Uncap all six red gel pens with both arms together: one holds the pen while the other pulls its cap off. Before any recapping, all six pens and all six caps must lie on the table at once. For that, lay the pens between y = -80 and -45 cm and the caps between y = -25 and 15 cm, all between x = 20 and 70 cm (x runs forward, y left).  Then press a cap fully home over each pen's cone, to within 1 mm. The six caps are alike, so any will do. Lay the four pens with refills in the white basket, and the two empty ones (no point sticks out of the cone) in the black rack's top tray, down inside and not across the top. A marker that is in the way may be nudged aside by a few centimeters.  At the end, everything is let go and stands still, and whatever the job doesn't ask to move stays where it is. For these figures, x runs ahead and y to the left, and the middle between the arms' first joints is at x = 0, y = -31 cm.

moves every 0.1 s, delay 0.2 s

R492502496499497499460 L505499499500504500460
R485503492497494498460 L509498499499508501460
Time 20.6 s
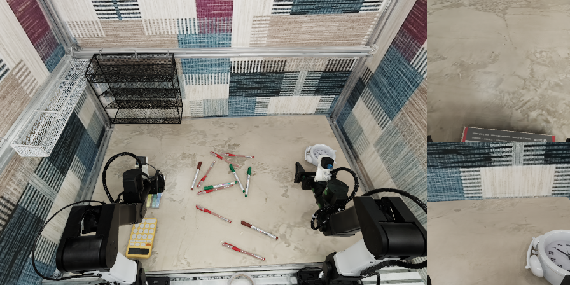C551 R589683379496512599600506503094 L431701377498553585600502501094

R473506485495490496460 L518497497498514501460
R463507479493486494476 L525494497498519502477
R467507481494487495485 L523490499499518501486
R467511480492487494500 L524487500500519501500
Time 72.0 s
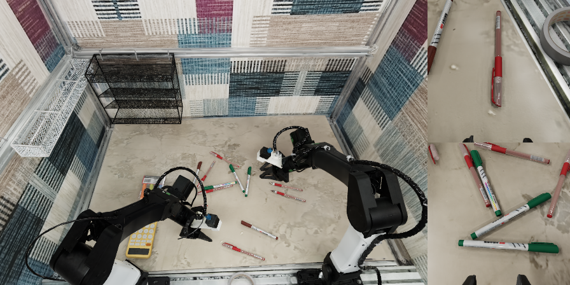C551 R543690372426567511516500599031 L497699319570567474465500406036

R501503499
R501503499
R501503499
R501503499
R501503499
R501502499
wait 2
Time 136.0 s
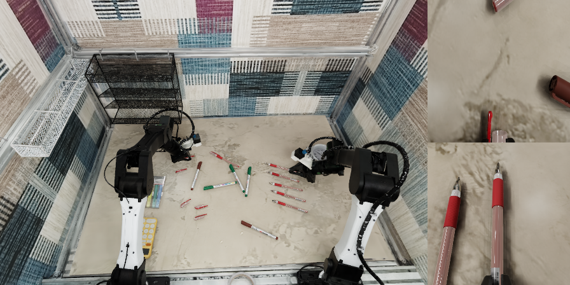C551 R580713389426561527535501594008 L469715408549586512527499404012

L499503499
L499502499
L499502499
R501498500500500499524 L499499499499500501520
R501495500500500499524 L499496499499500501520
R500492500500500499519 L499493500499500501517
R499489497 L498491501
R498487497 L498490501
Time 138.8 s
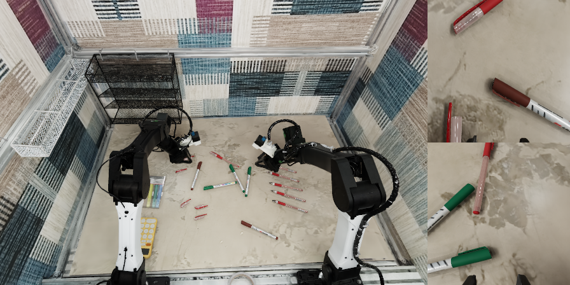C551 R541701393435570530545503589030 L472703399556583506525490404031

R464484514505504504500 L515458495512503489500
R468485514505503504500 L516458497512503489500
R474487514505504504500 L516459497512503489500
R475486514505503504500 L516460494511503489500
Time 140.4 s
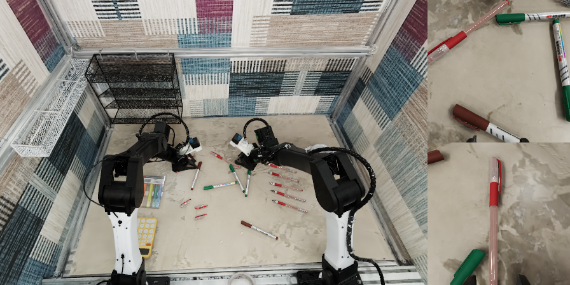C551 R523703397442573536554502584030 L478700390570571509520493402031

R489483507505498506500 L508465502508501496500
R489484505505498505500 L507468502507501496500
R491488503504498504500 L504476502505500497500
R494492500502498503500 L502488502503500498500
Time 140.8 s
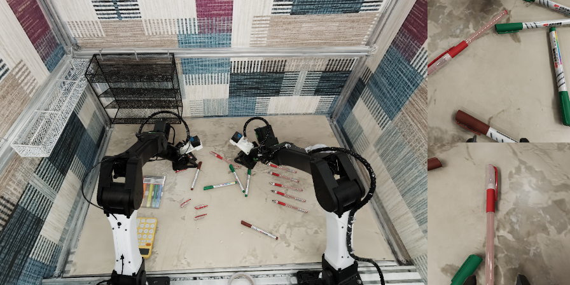C551 R521701399440570539555500584030 L480694390572569512519497402031

R498494500 L500498502
R500496500
R501497500
R501497500
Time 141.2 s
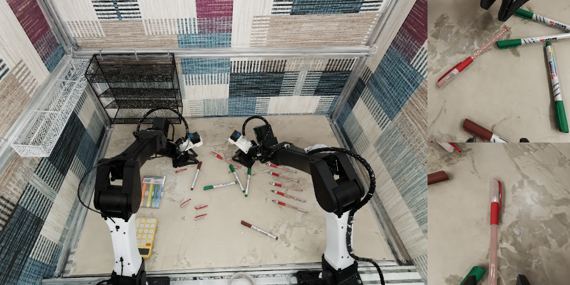C551 R520700399438568538553501585030 L480691391573567513519499402031

R502497501
R502497501
R502498501
R502497501
R501498500
R501498500
R501498500
R501498500
R500498500
R500498500
hold
R501498500
R494504503
R487509507
R479518512
R474529513
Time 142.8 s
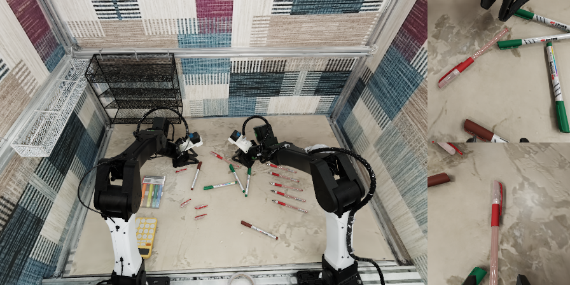C551 R519698400437567539553500585031 L480691391573567513519499402031

R474541510496502498500
R482543506495502497500
R489538505496503497500
R492532506498503498500
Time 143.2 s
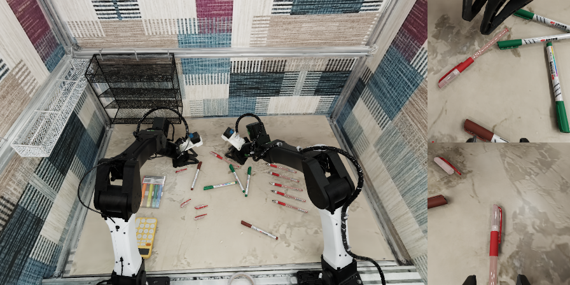C551 R511701403436566539552500585031 L480691391573567513519499402031

R494531505498502499500
R494532503
R495530501497501498500
R495529500498501498500
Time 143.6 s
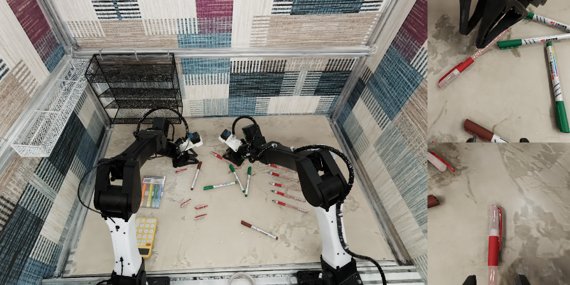C551 R510705405437566540553499585031 L480691391573567513519499402031

R496528500
R496530499
R497533498497501498500
R498533497496501498500
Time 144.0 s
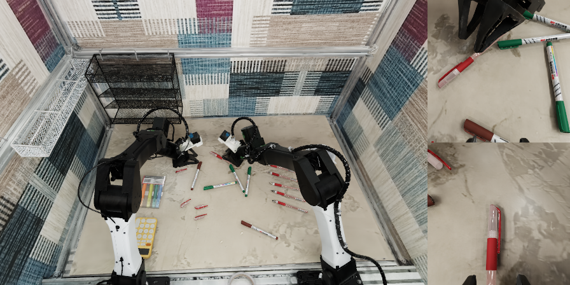C551 R509706406437566541553499585031 L480691391573567513519499402031

R499531496496501498500
R499528496496501498500
R499527496497501498500
R499527496496501498500
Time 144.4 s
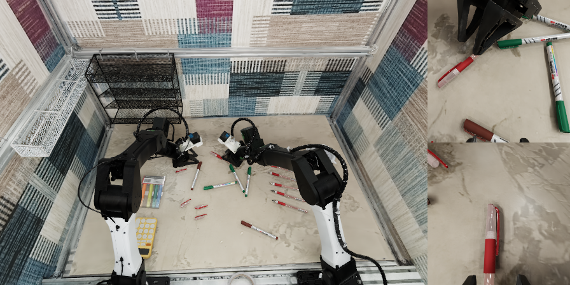C551 R509707406437566541554499584031 L480691391573567513519499402031

R499528495496501498500
R500526494496500498500
R501518495497500498500
R501508497
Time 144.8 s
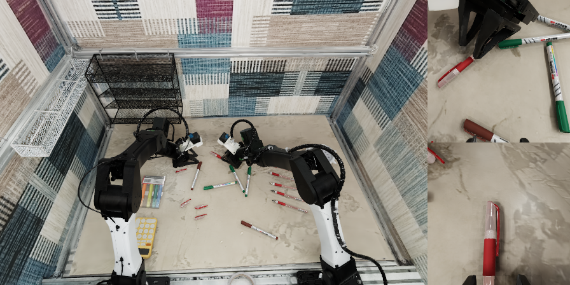C551 R508712406437567540554500584031 L480691391573567513519499402031

R501503498
R501503498
R501503498
R501503498
R501503498
R501503498
R501503498
R501503498
R501503498
R501503498
R501503498
R501503498
R501503498
R501503498
R501503498
R501503498
R501503498499500499495
R501503498499500499495
R501502499499500499495
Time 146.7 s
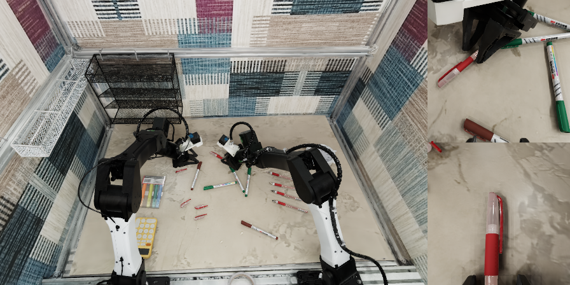C551 R508713406437567540554500584029 L480691391573567513519499402031

R502502499499500499495
R502502499499501499495
R502502500500501499495
R502502500500501499495
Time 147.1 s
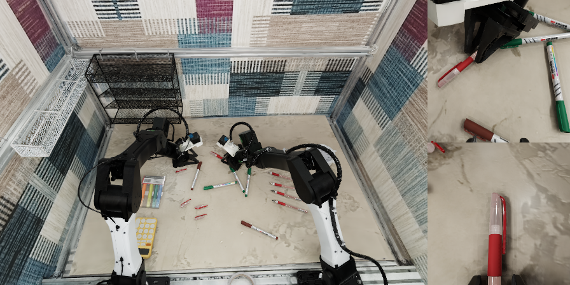C551 R508713405437567539553501585022 L480691391573567513519499402031

R502502500499501499495
R503502500499501499495
R503502500500501499495
R503502501500501499495
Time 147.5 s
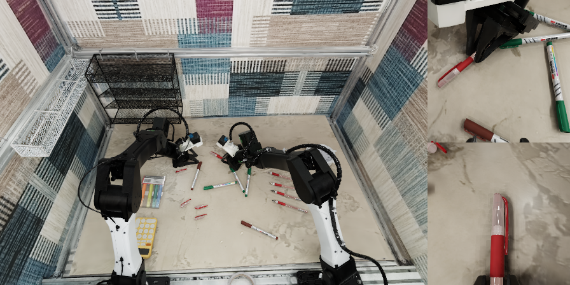C551 R508713405437567539553501585015 L480691391573567513519499402031

R504502501500501499495
R504502501500501499495
R504502502500501499495
R505502502500502499495
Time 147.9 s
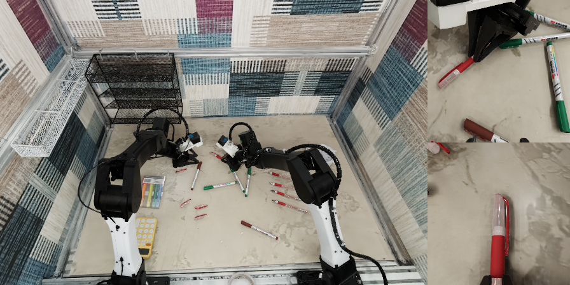C551 R507713405436567538552501585008 L480691391573567513519499402031

R505502502500502499495
R505502502500502499495
R505502502500502499508
R505502502
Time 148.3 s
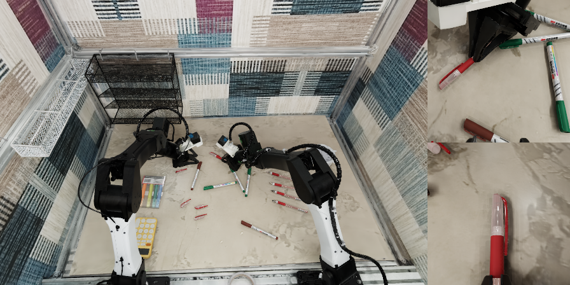C551 R507713405436567538552501585008 L480691391573567513519499402031

R505502502
R505502502
R505502502
R505502502
R505502502
R505502502
R505501502499501499490
R505499502
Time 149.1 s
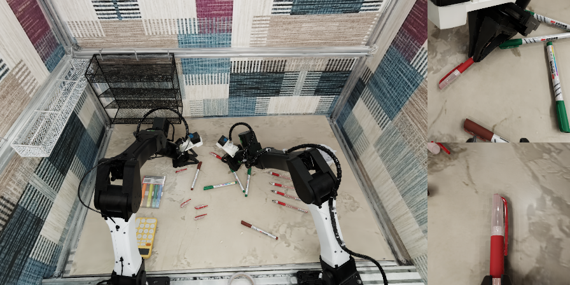C551 R507713405436567539552501585008 L480691391573567513519499402031

R504499501 L503500499500501500500
R503499501 L506499499500503499500
R503495501 L511498499500505498500
R504491501 L516498497499508497500
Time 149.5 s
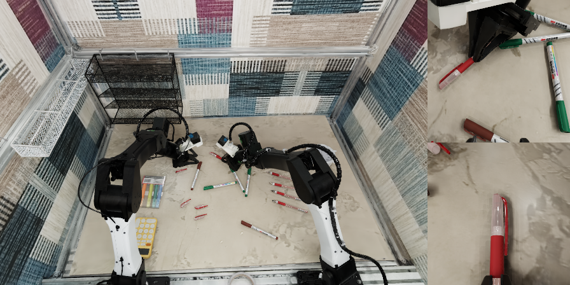C551 R507713405436567539552501585008 L480691391573567513519499402031

R504484501 L520498494499510496500
R503477502 L523497491498511495500
R503462502 L523497489498511495500
R502448503 L522496489498511495500
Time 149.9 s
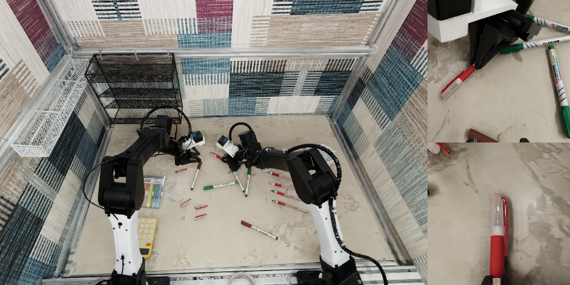C551 R507713404437567538553501585008 L484691393574567510513500401031

R501449504 L517496490498509495500
R500438505505499502493 L517496490497509495500
R497425507508498505493 L518496490497509495500
R495427510509498506493 L515496490497508495500
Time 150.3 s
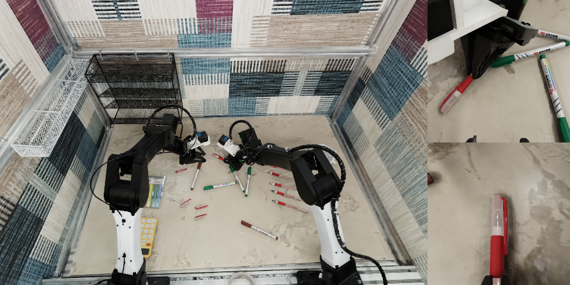C551 R510712402442574533554505584008 L489691392576565504505500400031

R493430514511497508493 L512497489497506496500
R499441501511490508493 L513496489497507495500
R506451486510482508493 L517496490497508495500
R505454487510483509493 L516496491498508495500
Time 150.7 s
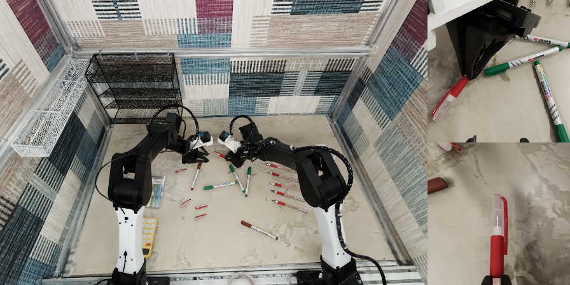C551 R511704400443575532553505584008 L491691392577564500500500400031

R506456484510481510493 L517497489497508495500
R503459484511480510493 L516496489497508495500
R503462481510480510493 L515496490497507495500
R499461489510484510493 L512497490497506496500
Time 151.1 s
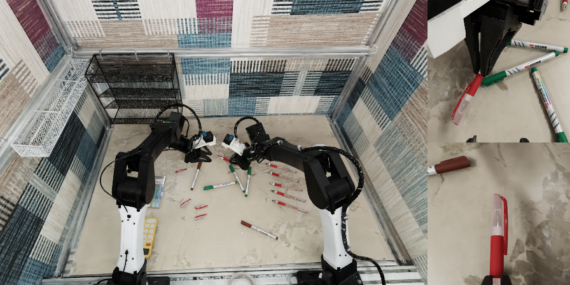C551 R516704393438575523541506591008 L495690392578562496494501400031

R497461493511486510493 L511497489497506496500
R496462495511487510493 L510496490497505496500
R497463494510487510493 L511497491497505496500
R498463497510489510493 L510497490496505496500
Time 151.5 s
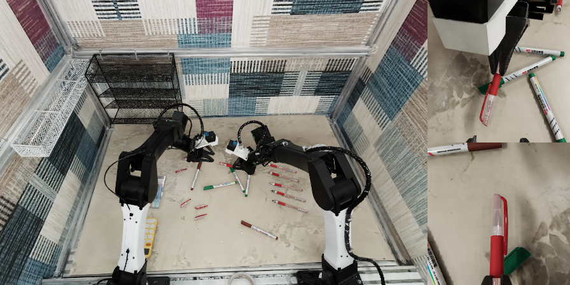C551 R519704387435575515530507595008 L497690392579561493490502400031

R497463498510490510493 L510497491496504496500
R497463499509491510493 L509497490496504496500
R496463499509491510493 L509497490497504496500
R496464500509491510493 L509497491497504496500
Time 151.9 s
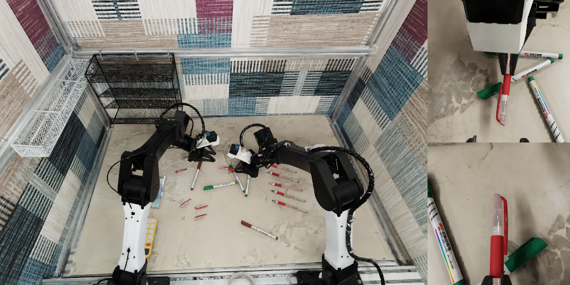C551 R521705384434574510523507597008 L499690392579561491488501401031

R496464501509492509493 L509497491497504496500
R494463503509494509493 L507497492497503497500
R493463505509495509493 L507498491496503497500
R493462507509496510493 L506498492496502497500
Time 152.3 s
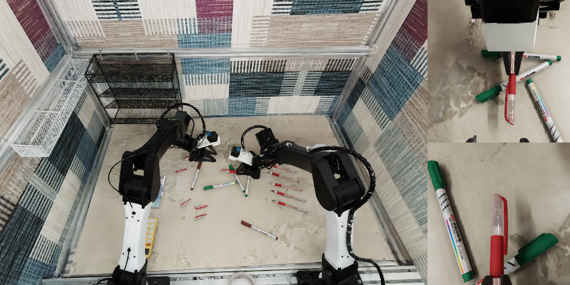C551 R522705382433574507519507598008 L500690392579560490486502401031

R493462508509497510493 L506498492497502497500
R493463508509497509493 L505498493497502497500
R493466508508498508493 L503499494498501498500
R494477507507498506493 L501500496
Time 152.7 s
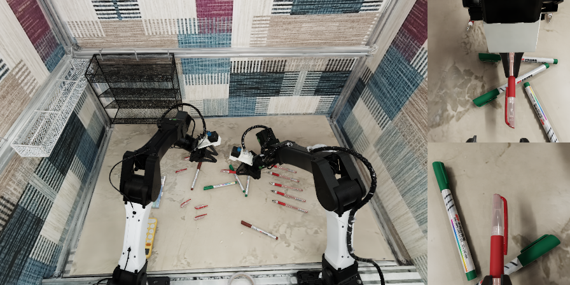C551 R521702382431572508517506598008 L501689391580559488485501401031

R495488506504499504493
R498496505 L499502499
R499499504
R500500503
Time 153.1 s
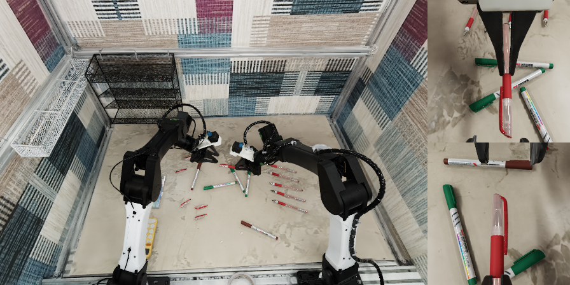C551 R520696383427567510515502599008 L501689390581557487484499401031

R500500503
R500501502
hold
R500503500
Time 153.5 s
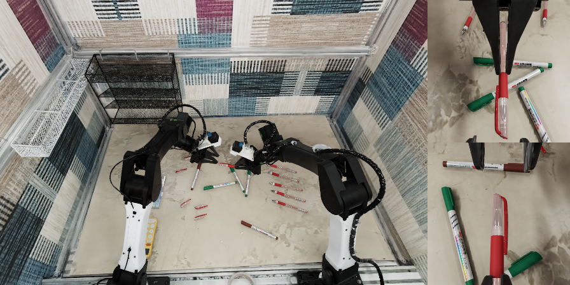C551 R520695383426567511515501599008 L501689389581557486484499401031

R500503500
R500503500
R500503500
R500503500
R500503500
R501503500
R500503500
R500502500
R501502500
R501502500
R501503499
R501503499
R500502499 L506504499
R500502499 L511508498
R500502499 L514510497500501501500
R500502499 L516508497
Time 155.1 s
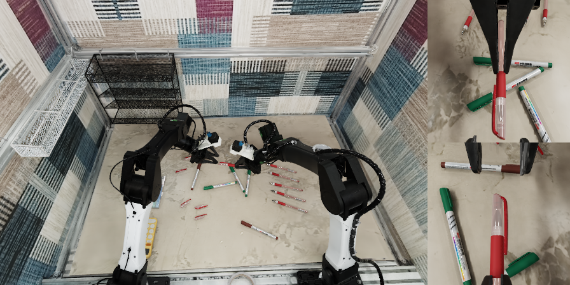C551 R520695384426567511515500599008 L502691389581557486485498401031

R500502499 L514507499
R500502499 L509508500
L506509501
L505509502
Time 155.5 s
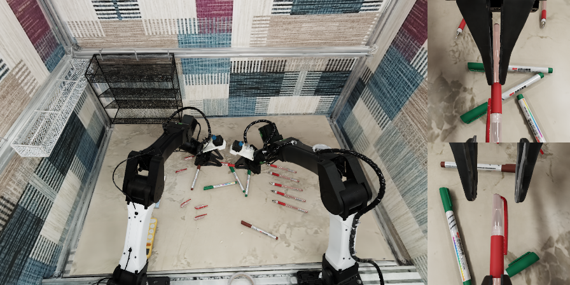C551 R520696384426567511515500599008 L506693388581557485483499402031

L505511502
L505512501
L504511500
L503510500
